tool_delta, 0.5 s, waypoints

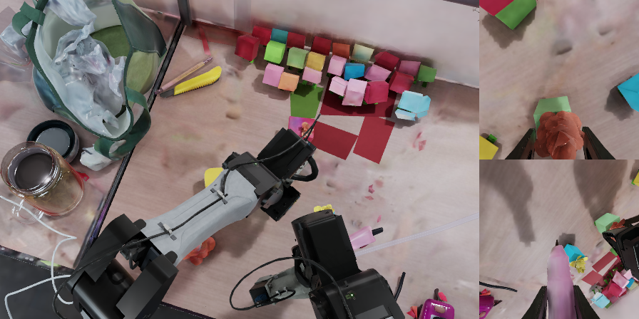R 125 797 124, 0 94 35, -38 -33 87, 26. L 67 888 269, 20 96 21, 72 0 -69, 47. Camera 953, 0 93 36, 100 0 0

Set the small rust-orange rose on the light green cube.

R499500500500500500474 L509498487500501500521
